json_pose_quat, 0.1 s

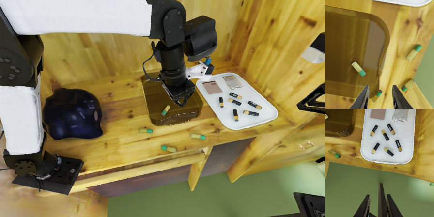R 177 -269 197, 43 25 -87, 50 -87 0, 26. L 234 19 120, 10 -11 -99, -84 -55 -3, 36. Camera -77 -5 439, 64 17 -75, 17 -98 -7
{"right": {"position": [0.177, -0.269, 0.197], "rotation": [0.067, -0.934, -0.250, -0.246], "gripper": 0.026}, "left": {"position": [0.234, 0.019, 0.120], "rotation": [0.024, 0.876, -0.476, 0.072], "gripper": 0.036}}

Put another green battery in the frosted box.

{"right": {"gripper": 0.027}, "left": {"position": [0.206, -0.008, 0.112], "rotation": [0.037, 0.810, -0.583, 0.055]}}
